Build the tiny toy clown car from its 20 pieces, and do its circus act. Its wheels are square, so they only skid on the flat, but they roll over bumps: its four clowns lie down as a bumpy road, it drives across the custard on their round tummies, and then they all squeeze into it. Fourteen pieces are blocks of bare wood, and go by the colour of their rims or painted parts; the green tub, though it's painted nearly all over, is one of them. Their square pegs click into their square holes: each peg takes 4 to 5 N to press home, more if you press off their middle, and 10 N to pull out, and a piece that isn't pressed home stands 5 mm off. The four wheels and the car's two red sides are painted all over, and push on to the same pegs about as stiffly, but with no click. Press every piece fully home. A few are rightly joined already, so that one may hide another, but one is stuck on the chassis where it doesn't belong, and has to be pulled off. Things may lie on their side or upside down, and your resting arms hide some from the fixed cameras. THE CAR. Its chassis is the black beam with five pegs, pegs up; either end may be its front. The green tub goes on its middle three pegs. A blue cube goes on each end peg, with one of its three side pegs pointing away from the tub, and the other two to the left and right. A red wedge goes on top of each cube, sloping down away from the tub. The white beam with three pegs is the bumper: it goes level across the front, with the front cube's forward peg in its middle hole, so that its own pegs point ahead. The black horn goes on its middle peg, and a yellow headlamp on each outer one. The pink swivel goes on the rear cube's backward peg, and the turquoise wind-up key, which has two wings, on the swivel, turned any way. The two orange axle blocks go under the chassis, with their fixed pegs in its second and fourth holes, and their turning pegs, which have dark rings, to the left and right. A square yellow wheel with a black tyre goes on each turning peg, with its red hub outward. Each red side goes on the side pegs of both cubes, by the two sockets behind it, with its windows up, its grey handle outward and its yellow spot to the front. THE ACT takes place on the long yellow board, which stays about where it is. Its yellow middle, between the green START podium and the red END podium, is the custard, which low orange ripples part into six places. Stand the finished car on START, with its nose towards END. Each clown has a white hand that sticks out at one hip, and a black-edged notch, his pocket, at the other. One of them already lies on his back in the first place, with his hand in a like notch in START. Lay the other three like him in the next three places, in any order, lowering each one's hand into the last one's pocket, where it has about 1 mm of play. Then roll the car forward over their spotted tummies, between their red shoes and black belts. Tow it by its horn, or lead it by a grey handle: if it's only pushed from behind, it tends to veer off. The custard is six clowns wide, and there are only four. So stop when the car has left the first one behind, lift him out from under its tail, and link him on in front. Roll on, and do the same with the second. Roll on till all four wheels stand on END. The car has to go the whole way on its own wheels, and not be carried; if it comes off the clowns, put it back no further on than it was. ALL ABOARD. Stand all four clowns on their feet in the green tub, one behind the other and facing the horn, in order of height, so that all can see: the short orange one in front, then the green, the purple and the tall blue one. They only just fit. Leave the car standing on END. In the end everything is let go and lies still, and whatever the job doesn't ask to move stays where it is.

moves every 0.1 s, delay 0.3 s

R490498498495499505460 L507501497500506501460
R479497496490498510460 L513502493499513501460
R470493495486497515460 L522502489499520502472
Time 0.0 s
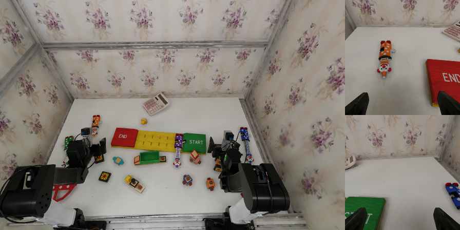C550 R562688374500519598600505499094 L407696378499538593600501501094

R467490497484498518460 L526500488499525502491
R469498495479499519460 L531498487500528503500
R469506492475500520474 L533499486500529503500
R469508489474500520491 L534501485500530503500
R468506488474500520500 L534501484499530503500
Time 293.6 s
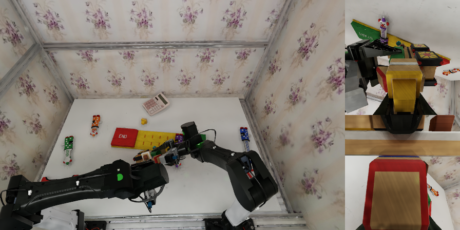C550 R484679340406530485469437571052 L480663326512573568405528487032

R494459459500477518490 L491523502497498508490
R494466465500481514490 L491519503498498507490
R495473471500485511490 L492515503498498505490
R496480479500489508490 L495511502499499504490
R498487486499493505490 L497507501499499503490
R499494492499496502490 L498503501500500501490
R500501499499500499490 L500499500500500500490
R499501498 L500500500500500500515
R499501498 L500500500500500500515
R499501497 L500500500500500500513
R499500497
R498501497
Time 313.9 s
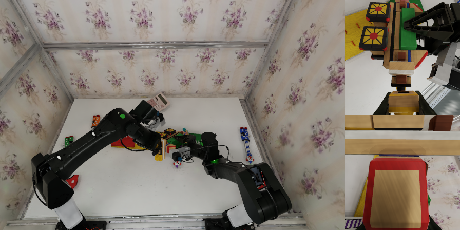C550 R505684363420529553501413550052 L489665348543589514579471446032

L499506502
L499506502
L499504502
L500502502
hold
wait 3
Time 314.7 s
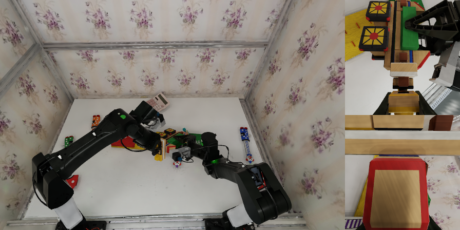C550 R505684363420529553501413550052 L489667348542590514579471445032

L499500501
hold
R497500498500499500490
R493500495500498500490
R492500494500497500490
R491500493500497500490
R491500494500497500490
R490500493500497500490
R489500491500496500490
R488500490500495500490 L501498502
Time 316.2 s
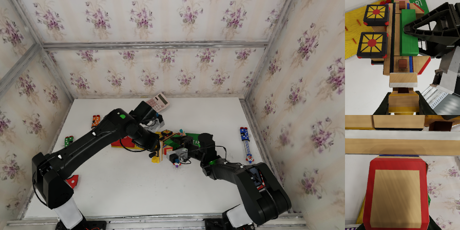C550 R501684360419529550500414550052 L487667348541590512579472446032

R483485481506486504490 L515494519508499494490
R483486481506486503490 L515494519508499494490
R481483478507484504490 L516494521509499494490
R480482476508482505490 L517494523510499493490
R478480475508481505490 L518494525510499493490
R479482475508481505490 L517494524510499494490
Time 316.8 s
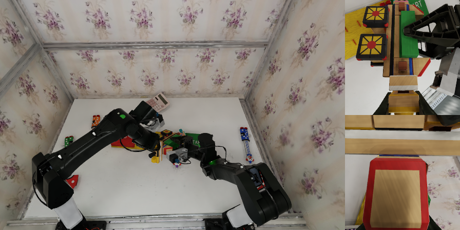C550 R501683360419529550500413550052 L488667348541590513579471446032

R477480473509480505490 L518493526511499493490
R476478471509479506490 L520493528512498493490
R474476470510477506490 L521493530512498492490
R473474468511476506490 L522492531513498492490
R473475468511476506490 L522492531513499491490
R473475468511476506490 L522492531513499491490
R473475469511476506490 L523492531513499491490
R473475468511476506490 L522492531513499492490
R473475468511476506490 L522492531513498492490
R473475468510476506490 L522492531513499491490
R473475469510476507490 L523492531513499491490
R473475468510476507490 L523492531513499491490
R480482476508482505490 L516495522509499494490
R486489483505488503490 L509497513505499497490
R493496491502494501490 L503499505502500499490
R500503499499500499490 L497502497499500502490
R499502499 L497502498499500502515
R499502498 L497502498499500501515
R499502498 L497502498499500501513
R499501498 L497502498
R499501498 L497502498
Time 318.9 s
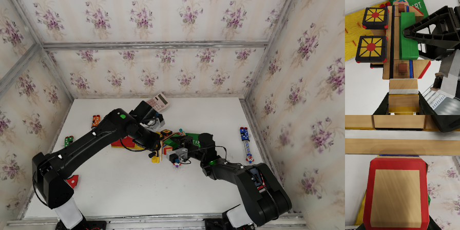C550 R501683360418528550500413550052 L488667348542590513579471446038

R499501498 L497502498
R499500499 L498502498
R499500499 L498502497
R499500498 L498502497
R499500498 L498502497
R499500499 L493490496
R499500499 L488479494
R499500498 L477470491500499502507
R499500499 L469465490502497501507
R499500499 L470471488
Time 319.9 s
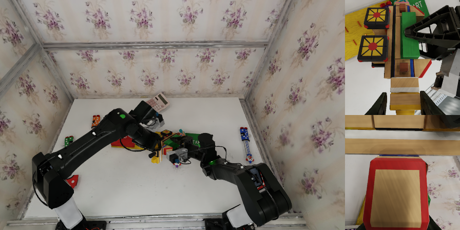C550 R501683360418529550500413550052 L487667348541590513579472446045

R495501496500497496490 L465482487502496501500
R491501494500495492490 L461495487503495502500
R487501492500493489490 L456507486503494504500
R490497497501494491490 L469505492503495503500
R491497498502494490490 L472504496505495502500
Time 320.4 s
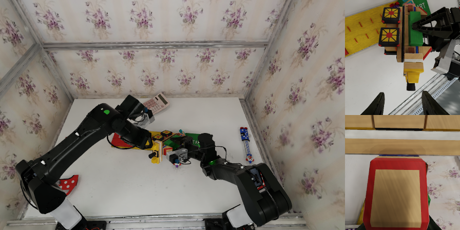C550 R501684359418531549498414551052 L477659346540590515581472449051

R491500497501494488490 L470507497506495502500
R489501495500492485490 L461513494506493503500
R491499496500493489490 L471505497506495502500
R492500495500493488490 L473504499508495502500
R492503493500493486490 L471507499507495502500
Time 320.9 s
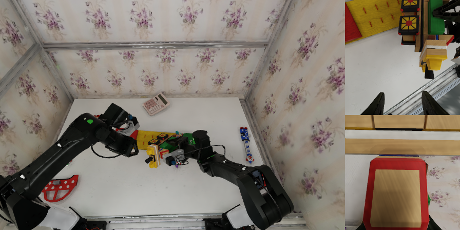C550 R497685357419541542484416551052 L462664341535592517586476456051

R489504492499492484490 L461513496506493504500
R492502494499493488490 L471506498506495503500
R493506494499493487490 L472505499507495503500
R494511493497493485490 L470508498507495503500
R491512492497492483490 L461514495506493504500
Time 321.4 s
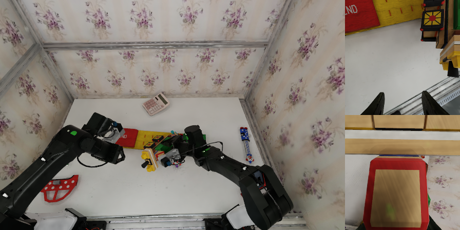C550 R493683355422552535468419549052 L448669338531592524591480463051

R492511493497493486490 L472508497505496503500
R494512492497493486490 L473507498506497503500
R495513492496493484490 L470509498506496504500
R492513491496492482490 L461514494505494504500
R494511492497493486490 L473508496504497503500
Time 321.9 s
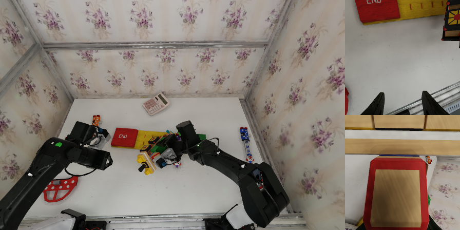C550 R489683353427562529453424545052 L436673335526592530594484470051

R496512491496493486490 L473507497505498503500
R497514490495493484490 L471510496505498503500
R494514490495491482490 L464514492505496504500
R496512490496493485490 L475508495504498503500
R498512488496492485490 L477507496505500503500
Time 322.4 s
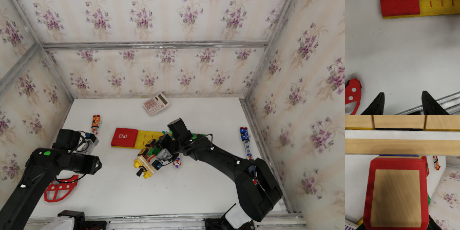C550 R486683351435572523440432542052 L422678333520591536597488478051

R499514487495492483490 L473509497505499502500
R496514487495491481490 L465514493505497503500
R498513489495493484490 L476508496504500503500
R501514487495493483490 L478508498505501503500
R503515486495492482490 L474509498506501503500
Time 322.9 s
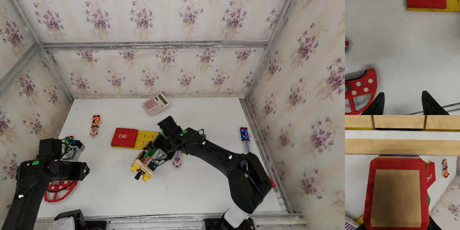C550 R481684349445582516426443536052 L406685329511591540599492489051

R500515486495491480490 L465513495505497503500
R502514487495493483490 L476508498505500503500
R503514485494493482490 L477507500505502503500
R505515484494492480490 L473509499506501503500
R503515484494491478490 L464514495505498503500
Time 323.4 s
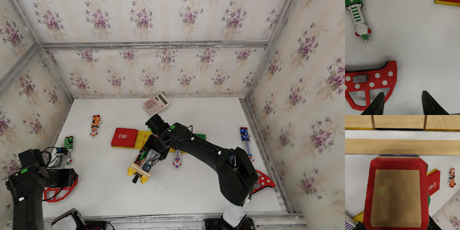C550 R477684347455588512417453531052 L395689325505590543600495497051

R501516481494489475490 L462516496505498504500
R503517478493488472490 L463514498506500505500
R510516481493490475490 L475508502506502504500
R515517481493491475490 L480505504506502504500
R519516480492492474490 L483505506506502504500
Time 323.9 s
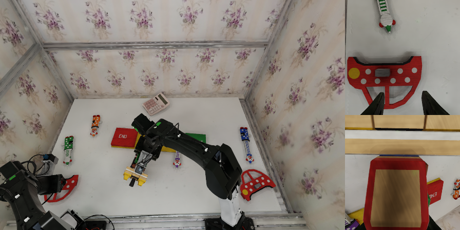C550 R470684345469595508408468521052 L380696321500589545600497505052

R517515483493492475490 L488508507505501502500
R517515483493493477490 L492510509504502501500
R521515481493493479490 L497499509503502501500
R523514482493494480490 L499490508503502501500
R524513485493496482490 L500485506503501501500
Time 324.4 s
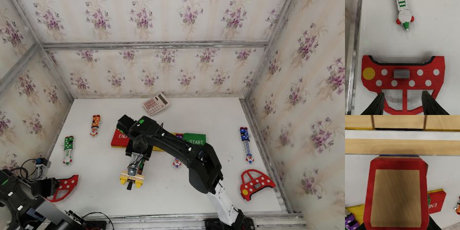C550 R466685343483598506403482514052 L373700321497588548600501506052

R523512488494497484490 L500482506503501501500
R522513488494497486490 L500481506503501501500
R522512488494497486490 L501481505
R521512489494497487490 L502485504
R520512489494497487490 L503485504
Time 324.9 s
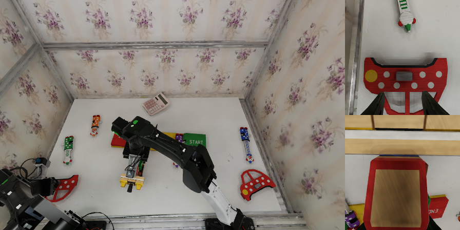C550 R466685342489599504401489512052 L372698322496587549600502506052

R519512489494497488490 L503485504
R519512489494497488490 L502485504
R519512489494497488490 L502487505
R519512489494497488490 L502490504
R519512489494497488490 L502491504
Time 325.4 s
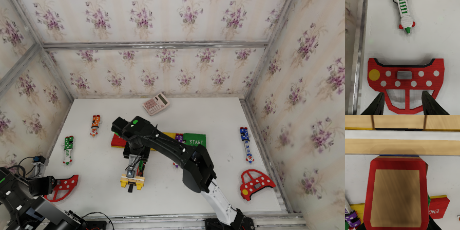C550 R466685341490599504401489511052 L372696322496587549600502506052

R520512489494497488490 L502491505
R520512489494498488490 L502491505
R519511489495498488490 L501491505
R518509490495498489490 L501491505
R517509490495498490490 L501491505
